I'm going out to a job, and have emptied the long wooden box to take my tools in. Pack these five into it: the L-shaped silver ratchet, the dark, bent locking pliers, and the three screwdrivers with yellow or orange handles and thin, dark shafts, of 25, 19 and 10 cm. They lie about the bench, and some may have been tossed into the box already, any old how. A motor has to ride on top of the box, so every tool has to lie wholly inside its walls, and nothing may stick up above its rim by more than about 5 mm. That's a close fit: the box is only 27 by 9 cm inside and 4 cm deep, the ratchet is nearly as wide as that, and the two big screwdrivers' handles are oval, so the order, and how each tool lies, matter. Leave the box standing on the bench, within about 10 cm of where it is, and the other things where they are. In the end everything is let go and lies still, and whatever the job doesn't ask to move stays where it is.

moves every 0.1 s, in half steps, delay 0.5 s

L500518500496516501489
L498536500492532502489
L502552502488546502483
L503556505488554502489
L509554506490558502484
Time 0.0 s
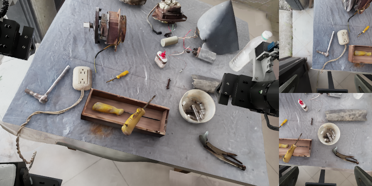C560 R579605309504588547599505484094 L447607330506589545599501484094

L509552504490560502489
L509552502492562502483
L509554502490562502488
L509556502490562502483
L509554502490562502489
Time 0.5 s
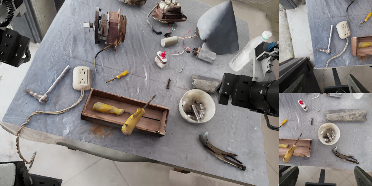C560 R579605309504588547599505484094 L445616330512593535593502464067

L508556500492560502492
L505556497492560502500
R483520506494506501483 L505556497493558504500
R464540512488514502483 L505556497493558504500
R451560518482522504465 L504550497493554506500
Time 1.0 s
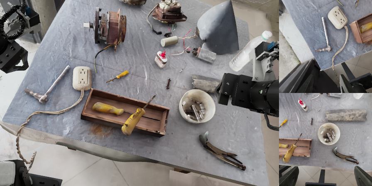C560 R579605309504588547599505484094 L445627330517596523575503434040

R455564521480530502472 L503546495493548506500
R464566526480536502487 L501542494493544507500
R469568527480538502476 L500542492493542507500
R468570525482540502477 L502544491491542508500
R466570523482538502489 L502544491491542508500
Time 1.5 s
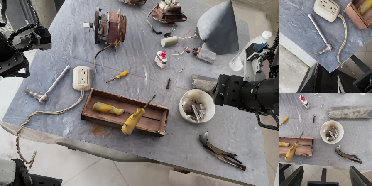C560 R572611310501591541599506484064 L444637331518597513549503413038

R481548516490530500500 L502534491491532506500
R479548517488530500500 L502532489493530506500
R473552518486532503500 L500534490493532506500
R459568521482532504500 L501542487491536508500
R472552514486524501500 L501534487491528506500
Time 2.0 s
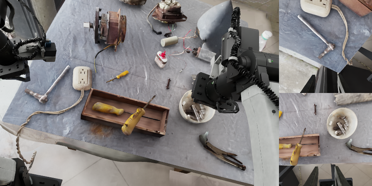C560 R563623314503596527595505470028 L443643331516598509529504404037

R468550513486526503500 L501534487491530506500
R460548514485528505500 L501536487493532506500
R446558517481530508500 L501542487491538508500
R436556517481526508500 L501546487491540508500
R436540517487524509500 L500542490491538508500
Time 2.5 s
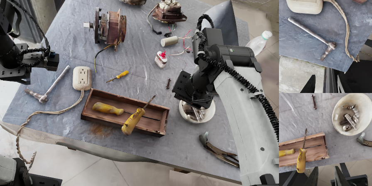C560 R556634318504599517590504456028 L442649332512599505511504401037

R440522516493520507500 L500538488493534507500
R450514514495518507500 L500532488493528507500
R464508512497514507500 L501526485493522506500
R471510508497510505500 L501524485493522504500
R475510505498508502500 L501526485493520504500
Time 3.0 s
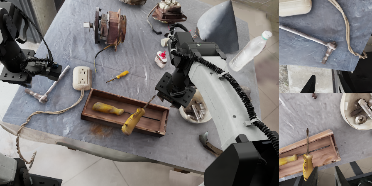C560 R546647321503600504583500443028 L442656332507600503490504401037

R476512505498506502500 L503528483491520504500
R478512504 L503526483491520504500
R480514502 L503526483491518504500
R482518500494502501500 L502524481491518504500
R481518498494502501500 L502524481490518502500
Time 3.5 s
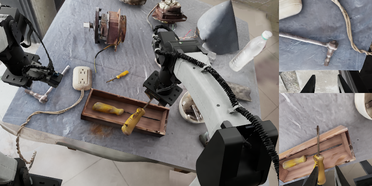C560 R539650324501600503579501439028 L441659333504600504477505403037

R485516497494502501500 L502522481490514502500
R489512494494502501500 L502518481490510502500
R492508491494502501500 L502514481490508500500
R494508491494502499500 L504512481490506500500
R494508489492502500500 L504512479488506500500
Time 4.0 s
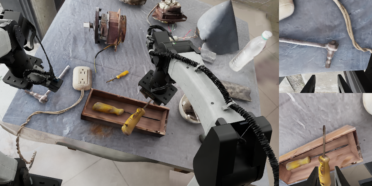C560 R536652325500600505578503438028 L441662333502600505469505405037

R496508489492502500500 L504512479488504500500
R498506490494502499500 L504510479490504500500
R500502490 L502506481490502500500
R500500492 L501502484492502500500
R500500492 L501500487
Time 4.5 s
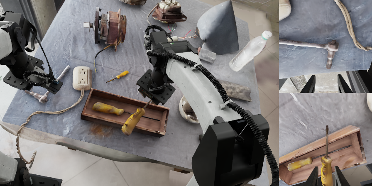C560 R535653326500600505578503438028 L441663333501600505465505406037

R500500492 L500498492
R501500494 L501498496
R501500496
hold
hold
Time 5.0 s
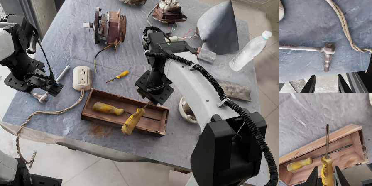C560 R534654325500600504578503437028 L441664332501600501464501407037

L499498504
L499498504
L499498504
L499498504
L499498504
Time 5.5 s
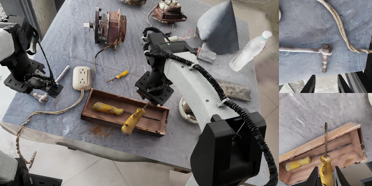C560 R534654324500600502578501437028 L441664330501600499463500407037

L499498504
L499498504
L499498504
L499498504
L499498504
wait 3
R500522500
R498540500
R498552502
R496540509
R493534516505500503500
R493532518507500503500
R495534515
R496532511
R497528513
R495526513
R497526513
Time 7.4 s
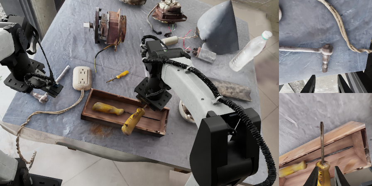C560 R535660323501600500578499437028 L441664331501600499463500407037

R496526511
R496520509
R496514509
R496510509
R496510509
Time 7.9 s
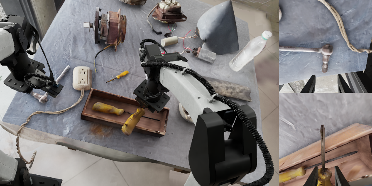C560 R535665323500600500578500437028 L441664331501600499463500407037

R498510509
R497508507
R499504504
hold
hold
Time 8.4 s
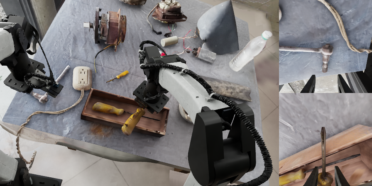C560 R535666324500600501578500437028 L441664331501600499463500407037

hold
hold
R500500498500500500472
R500500498500500500472
R500500500500500500492
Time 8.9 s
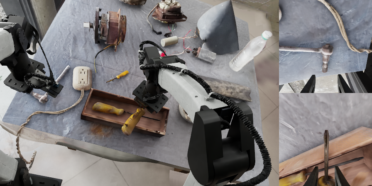C560 R534667325500600502578502437028 L441664331501600499463500407037

R500500500500500500492
R500480498500498500492
R500458498
R498452498500482500492
R496446499502466500492
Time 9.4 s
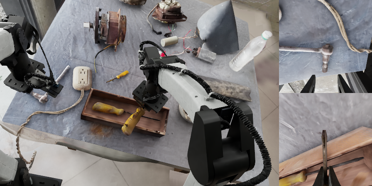C560 R534668325500600502578502437009 L441664331501600500463500407037

R491450496504454499492
R486452491506446499492
R482452491506442501492
R480450494508440500492
R481448496511440502492
R479448496511440502492
R479450496513440503492
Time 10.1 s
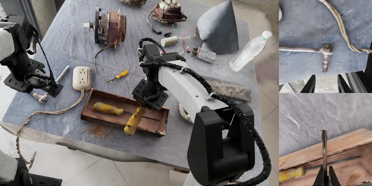C560 R533665324500600501585501447009 L441664331501600500463500407037

R478454494511440504492
R478456494511440504492
R476460493511440504492
R474462493509440504492
R474464493509440506492
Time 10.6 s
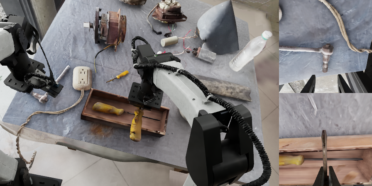C560 R529664322499600502598502482009 L441664331501600500463500407037

R474464493509440506492
R474464493510440508492
R474464493512440508492
R472464493512438508492
R472466493512438508492
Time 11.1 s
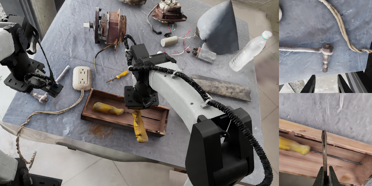C560 R525662320497600503599503515009 L441664331501600500463500407037

R470468494510438510492
R471468496510440510492
R471470496510440510492
R471470496510440510492
R469472496510438510492
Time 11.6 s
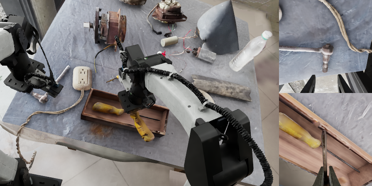C560 R521661318494600502588505548009 L441664331501600500463500407037

R469474498508438511492
R469476498508440511492
R469480500508440511492
R471484500506444511492
R476484503506454509492
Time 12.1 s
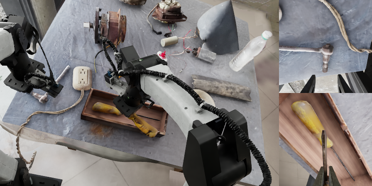C560 R518661316491600500569507572009 L441664331501600500463500407037

R476490505506462509492
R476494505504466507492
R475498505504468507492
R476498505504472507492
R479492508506480507492
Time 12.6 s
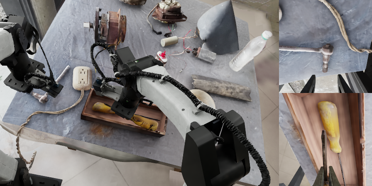C560 R514661314488599497543508590009 L441664331501600500463500407037

R484488510506486507492
R486488509504490507492
R487488507504492507492
R487488507503494505492
R489488508503496505492
